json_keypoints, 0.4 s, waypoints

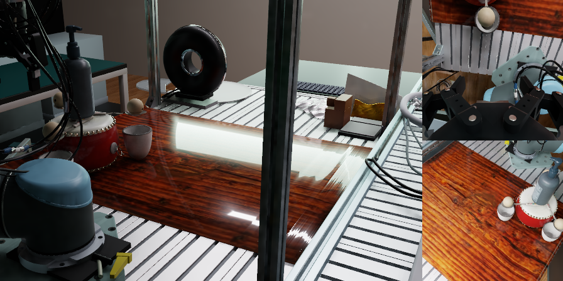R 90 177 259, 0 0 -100, 13 -99 0, 89. Camera -516 -587 507, 81 45 -37, 49 -87 0
{"arm": {"points": [90.7, 176.6, 379.3, 83.0, 231.1, 259.6, 97.3, 123.0, 259.0]}}

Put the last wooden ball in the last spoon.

{"arm": {"points": [88.3, 175.7, 382.1, 81.1, 230.2, 262.4, 95.1, 122.3, 261.9]}}
